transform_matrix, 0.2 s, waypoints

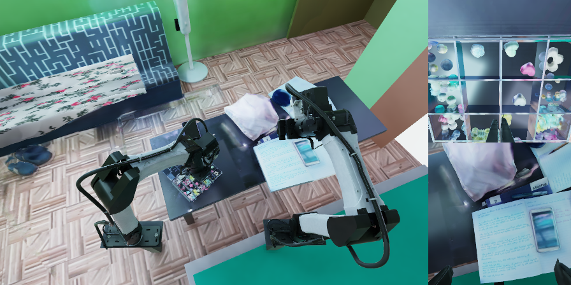R 302 -276 269, 50 4 -86, 10 -99 2, 92. L 225 63 65, 6 -7 -100, -71 -70 1, 2. Camera -140 1 926, 51 0 -86, -1 -100 0
right matrix: 0.859 0.101 0.501 0.302 0.096 -0.995 0.036 -0.276 0.502 0.017 -0.865 0.269; gripper: 0.092
left matrix: 0.700 -0.712 0.056 0.225 -0.708 -0.702 -0.073 0.063 0.092 0.012 -0.996 0.065; gripper: 0.002

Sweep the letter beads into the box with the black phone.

right matrix: 0.849 0.063 0.524 0.304 0.061 -0.998 0.021 -0.258 0.524 0.015 -0.851 0.259
left matrix: 0.731 -0.673 0.115 0.238 -0.665 -0.740 -0.103 0.081 0.155 -0.001 -0.988 0.078; gripper: 0.000
